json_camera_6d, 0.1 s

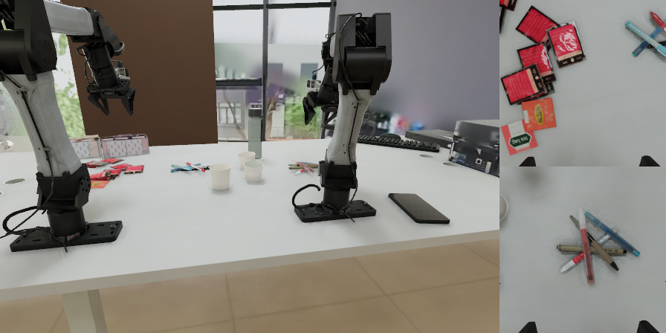R 222 -151 897, -14 67 73, 97 -6 25, 68. L -399 -168 822, -1 73 69, 100 2 -1, 70. Camera 329, 0 -95 -31
{"right": {"position": [0.222, -0.151, 0.897], "rotation": [-0.211, -0.742, 0.637, 0.967, -0.062, 0.248], "gripper": 0.068}, "left": {"position": [-0.399, -0.168, 0.822], "rotation": [0.024, -0.685, 0.728, 1.000, 0.023, -0.012], "gripper": 0.070}}

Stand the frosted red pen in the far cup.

{"right": {"position": [0.221, -0.133, 0.909], "rotation": [-0.247, -0.801, 0.546, 0.950, -0.088, 0.300], "gripper": 0.057}, "left": {"position": [-0.369, -0.161, 0.852], "rotation": [0.069, -0.696, 0.715, 0.998, 0.040, -0.057], "gripper": 0.065}}
